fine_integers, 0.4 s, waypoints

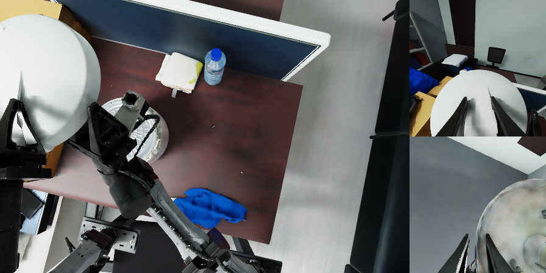R 397 181 512, 60 8 80, 21 94 -25, 29. L 365 264 551, 95 29 -14, 30 -95 6, 39. Camera 375 6 836, 6 0 -100, 22 -97 1
39659,18127,51199,-1810,6218,-2867,2873,36459,26433,55058,-22218,-4057,-19525,3935

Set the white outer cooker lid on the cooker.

38062,17778,47314,-2003,6202,-3102,2958,36447,26530,54850,-22246,-4366,-19404,0
